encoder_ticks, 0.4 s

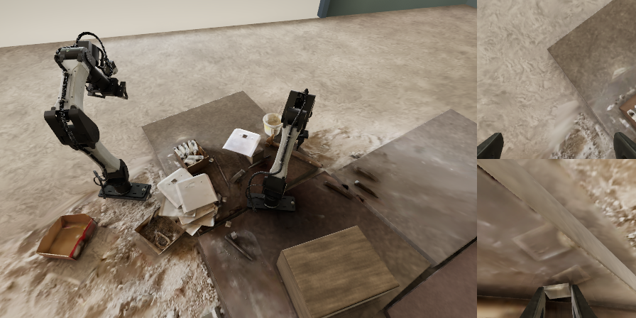R joints -18 126 92 -69 3 -10, 339 -437 17, -23 2 -97, -13 -99 1, 24. L joints 14 77 98 -85 5 11, 268 370 310, 45 2 -89, 3 -100 0, 94. Camera -529 -233 887, 65 6 -75, 10 -99 0
1844,3484,3097,1263,2077,1935,24,2202,2921,3159,1083,2105,2171,94

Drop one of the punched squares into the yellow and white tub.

1861,3340,3114,1243,2020,2097,0,2202,2921,3159,1083,2105,2171,94
